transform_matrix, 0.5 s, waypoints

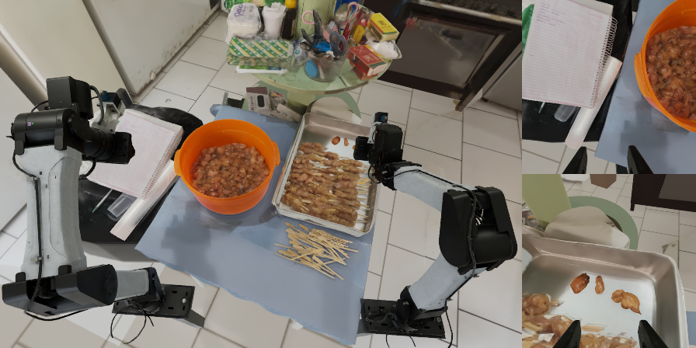R 500 -264 129, 85 1 -53, -2 -100 -5, 47. L 277 389 307, 48 2 -88, 1 -100 -2, 34. Camera -105 41 853, 53 3 -85, 7 -100 1
right matrix: 0.526 -0.019 0.850 0.500 -0.052 -0.999 0.010 -0.264 0.849 -0.050 -0.527 0.129; gripper: 0.047
left matrix: 0.876 0.006 0.482 0.277 -0.006 -1.000 0.024 0.389 0.482 -0.024 -0.876 0.307; gripper: 0.034

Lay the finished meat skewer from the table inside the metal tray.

right matrix: 0.726 0.017 0.687 0.478 0.002 -1.000 0.023 -0.277 0.688 -0.016 -0.726 0.159; gripper: 0.048
left matrix: 0.877 0.007 0.480 0.277 -0.005 -1.000 0.024 0.389 0.480 -0.023 -0.877 0.307; gripper: 0.033
